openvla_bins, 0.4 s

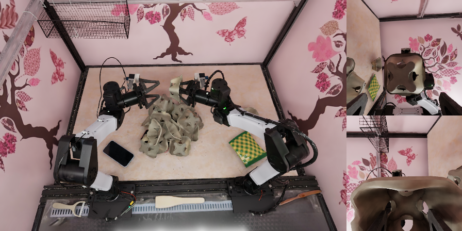R 19 -111 819, -91 -31 27, 8 50 86, 51. L -72 -105 810, 92 -33 23, 7 -45 -89, 92. Camera 917, 0 -49 -87

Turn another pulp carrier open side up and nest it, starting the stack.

170 132 134 126 168 100 182 140 133 123 144 91 156 255
